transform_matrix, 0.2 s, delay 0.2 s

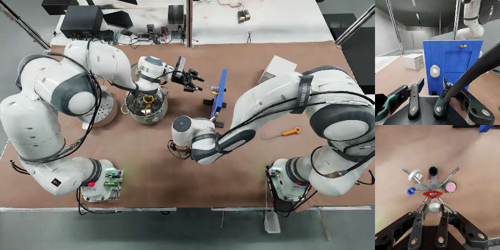R 100 52 68, -13 2 -99, -20 -98 0, 38. L 463 -56 205, -20 -94 -28, -98 21 0, 56. Camera -51 22 935, 35 1 -94, 0 -100 -1
right matrix: 0.972 -0.196 -0.127 0.100 -0.194 -0.981 0.024 0.052 -0.129 0.001 -0.992 0.068; gripper: 0.038
left matrix: -0.057 -0.978 -0.200 0.463 -0.272 0.208 -0.940 -0.056 0.961 0.001 -0.277 0.205; gripper: 0.056

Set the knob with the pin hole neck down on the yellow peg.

right matrix: 0.972 -0.195 -0.129 0.099 -0.194 -0.981 0.023 0.053 -0.131 0.003 -0.991 0.058; gripper: 0.000
left matrix: -0.056 -0.978 -0.200 0.463 -0.272 0.208 -0.940 -0.056 0.961 0.002 -0.277 0.205
